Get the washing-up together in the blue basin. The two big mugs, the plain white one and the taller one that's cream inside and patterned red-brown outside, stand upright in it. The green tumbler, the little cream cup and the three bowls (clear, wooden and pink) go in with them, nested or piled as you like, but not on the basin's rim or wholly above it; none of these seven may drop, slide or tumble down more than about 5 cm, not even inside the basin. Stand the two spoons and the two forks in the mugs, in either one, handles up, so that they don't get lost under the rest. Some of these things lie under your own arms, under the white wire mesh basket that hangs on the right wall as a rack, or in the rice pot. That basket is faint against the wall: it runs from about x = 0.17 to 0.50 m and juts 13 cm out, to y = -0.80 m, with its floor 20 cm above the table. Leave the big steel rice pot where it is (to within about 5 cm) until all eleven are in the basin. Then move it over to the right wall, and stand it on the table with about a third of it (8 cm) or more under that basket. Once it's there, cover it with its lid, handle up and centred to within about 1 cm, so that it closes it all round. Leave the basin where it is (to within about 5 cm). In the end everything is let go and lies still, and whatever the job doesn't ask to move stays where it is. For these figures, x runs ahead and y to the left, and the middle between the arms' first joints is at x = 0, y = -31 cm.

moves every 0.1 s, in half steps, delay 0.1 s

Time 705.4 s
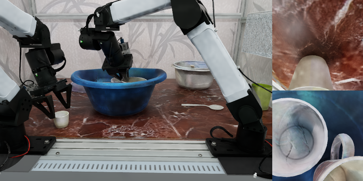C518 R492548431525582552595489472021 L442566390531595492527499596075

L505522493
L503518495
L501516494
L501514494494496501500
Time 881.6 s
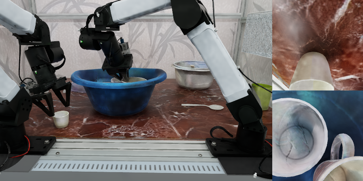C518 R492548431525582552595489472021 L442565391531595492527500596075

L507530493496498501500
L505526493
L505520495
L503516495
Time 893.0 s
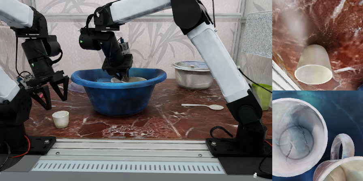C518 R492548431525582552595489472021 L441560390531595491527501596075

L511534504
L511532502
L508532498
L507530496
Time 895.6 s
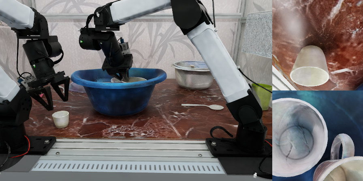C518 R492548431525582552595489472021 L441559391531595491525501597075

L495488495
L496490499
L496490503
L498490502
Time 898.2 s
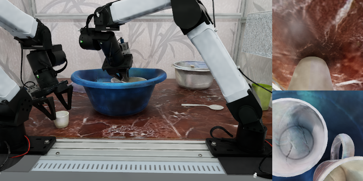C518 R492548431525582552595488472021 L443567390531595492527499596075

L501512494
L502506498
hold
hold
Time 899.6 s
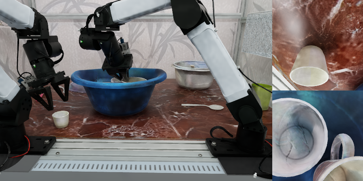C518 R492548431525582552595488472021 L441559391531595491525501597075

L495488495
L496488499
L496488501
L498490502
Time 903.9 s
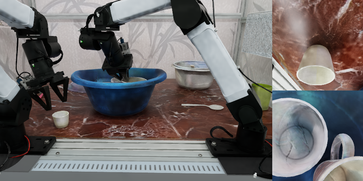C518 R492548431525582552595488472021 L440559390530595489525503597075

L498492502
L500496502
hold
hold
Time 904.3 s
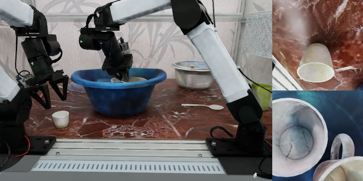C518 R492548431525582552595488472021 L440558390530595490526502597075

hold
L507516503
L511530504502498500500
L513542503
L511542502502496500500
L509538502
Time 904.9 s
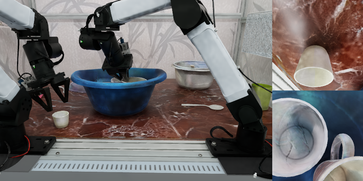C518 R492548431525582552595488472021 L441561390530595490527501596075

L509532502
L508532498498496500500
L505530497
L505530495
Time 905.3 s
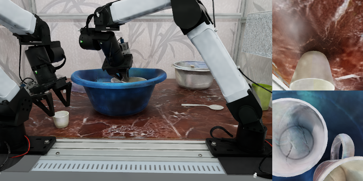C518 R492548431525582552595488472021 L442564390531595492527500596075

L505532493
L505528493
L503522495
L504516497
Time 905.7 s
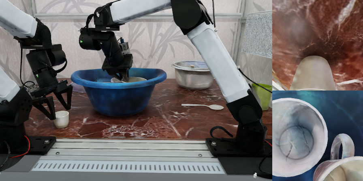C518 R492548431525582552595488472021 L443567390531595492527500596075

L501514496
L501514494
L499512494
L500508498
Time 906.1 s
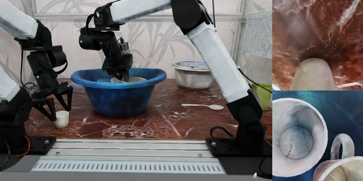C518 R492548431525582552595488472021 L443568390531595491526501597075

L500504500
hold
hold
hold
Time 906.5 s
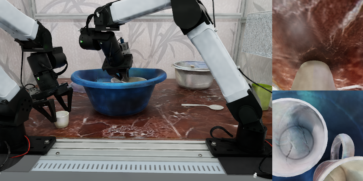C518 R492548431525582552595488472021 L443569390531595491525501597075

L493476495498504500500
L484454493496506501500
L482434500498504500500
L482424510502502500500
L486446503
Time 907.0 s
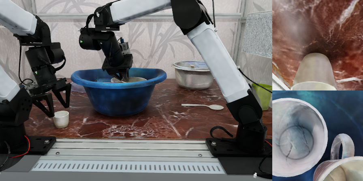C518 R492548431525582552595488472021 L441562391531595491524501597075

L491470494
L493486487
L496488493
L497488496
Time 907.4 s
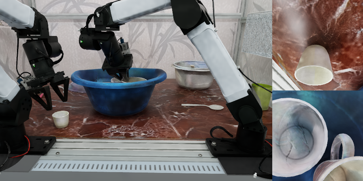C518 R492548431525582552595488472021 L441559390530595489525503597075

L498488500
L498488502
L499492504
L498496502
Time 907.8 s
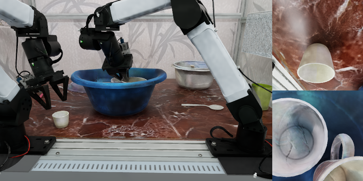C518 R492548431525582552595488472021 L440558390530595490526502596075

hold
hold
hold
hold
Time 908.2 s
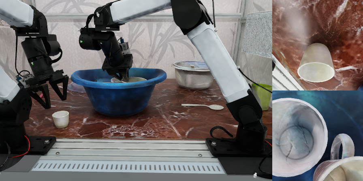C518 R492548431525582552595488472021 L440558390530595490526502596075

L507518503502498500500
L511532504
L513542503504498499500
L513542502
L511536502
L509532502
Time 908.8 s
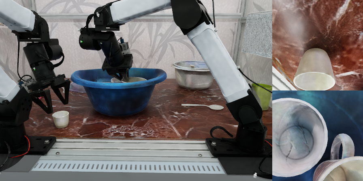C518 R492548431525582552595488472021 L441562390531595491527500596075

L508530498
L507530496498498500500
L507530494
L507530494
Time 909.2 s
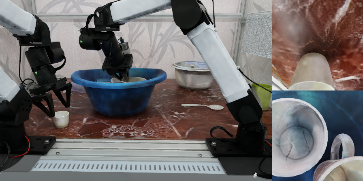C518 R492548431525582552595488472021 L442565390531595492527499596075

L505528493
L505522493
L503516495
L503514493
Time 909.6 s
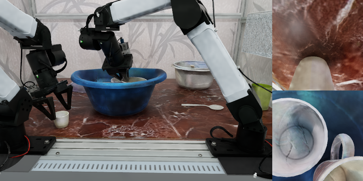C518 R492548431525582552595488472021 L443567390531595492527499596075

L501514494494498501500
L501514494494498501500
L501512494
L501508496
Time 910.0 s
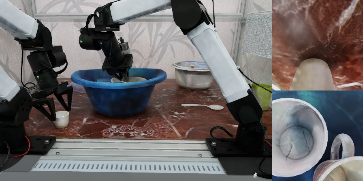C518 R492548431525582552595488472021 L443568390530595491527501596075

hold
hold
hold
hold
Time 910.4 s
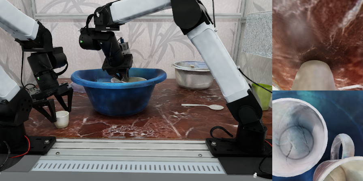C518 R492548431525582552595488472021 L443569390530595491526501597075

hold
L491476496
L484454493496502501500
L482434500498502500500
L480424510504502499500
L486446503
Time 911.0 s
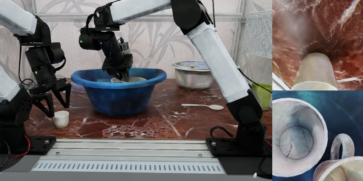C518 R492548431525582552595488472021 L441562391531595491524501597075

L491470494
L496486489498506500500
L497488495
L498488498
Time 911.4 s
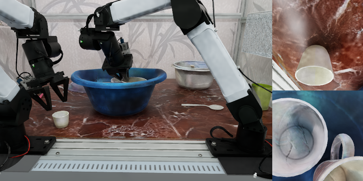C518 R492548431525582552595488472021 L441559390530595490525502597075

L498488500
L498490502
L499492504
L498496502
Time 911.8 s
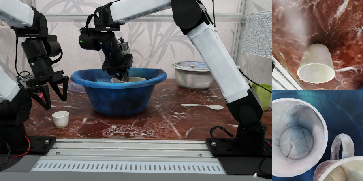C518 R492548431525582552595488472021 L440558390531595490526501596075

hold
hold
hold
hold
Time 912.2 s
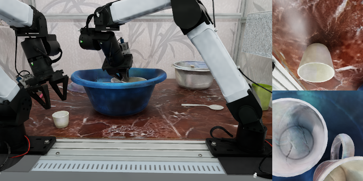C518 R492548431525582552595488472021 L440558390531595490527501596075

L507516503
L511530504502498500500
L513542505
L513542502500496498500
L511538502
L508534500
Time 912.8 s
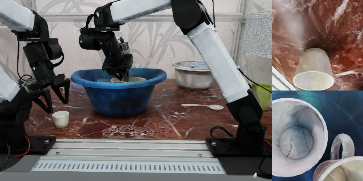C518 R492548431525582552595488472021 L441562391531595492527500596075

L509532496
L509532494
L509530494496498501500
L509530492
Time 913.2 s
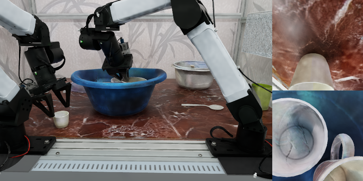C518 R492548431525582552595488472021 L442565390531595492527499596075

L507526493
L505522493
L503518495
L503516495
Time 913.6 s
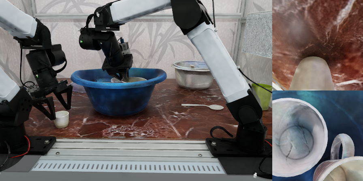C518 R492548431525582552595488472021 L443567390531595492527499596075

L501516494
L500514492
L500512492
L501506496
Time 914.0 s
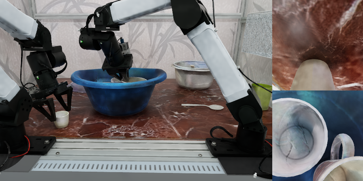C518 R492548431525582552595488472021 L443568390531595491526501597075

hold
hold
hold
hold
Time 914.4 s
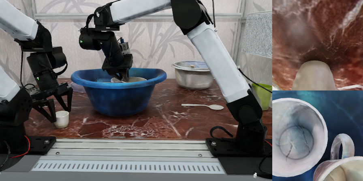C518 R492548431525582552595488472021 L443569390531595491525501597075

hold
L493478495496502501500
L485454495496504501500
L482434502
L480426510502502500500
L486448503
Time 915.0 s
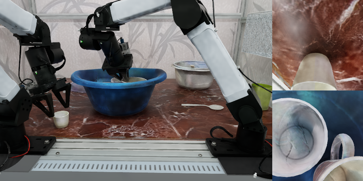C518 R492548431525582552595488472021 L441562391531595491525501597075

L490470492
L494484489
L495486495
L496486501
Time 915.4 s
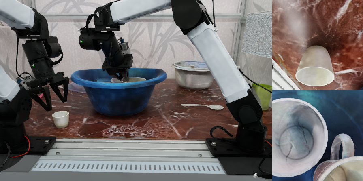C518 R492548431525582552595488472021 L440560390530595489525503597075

L496486503
L498488502
L498494502
hold
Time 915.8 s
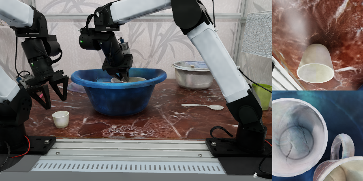C518 R492548431525582552595488472021 L440558390531595490526502596075

hold
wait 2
L507516503
L511530504502498500500
L515542505
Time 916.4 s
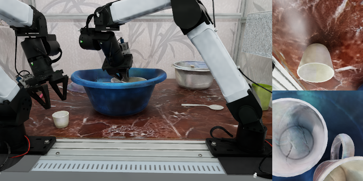C518 R492548431525582552595488472021 L440558391531595491527500596075

L513542502
L511538502
L508532500
L509532496
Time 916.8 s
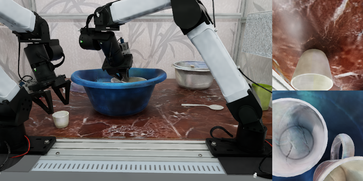C518 R492548431525582552595488472021 L442563391531595491527500596075

L507530494
L507530494
L507530494498498500500
L507526494
